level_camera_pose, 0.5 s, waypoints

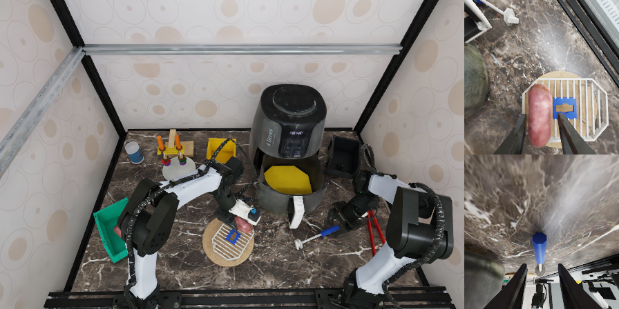R 357 841 352, -37 91 -18, 40 -2 -92, 46. L 27 802 355, 38 88 -28, -55 -2 -83, 47. Camera 884, 0 78 63, 100 -1 0
R589710338463591482540498408046 L507700339538588472445498417047

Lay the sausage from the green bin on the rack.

R589710339463591484539500408045 L500686342546588489475501403048
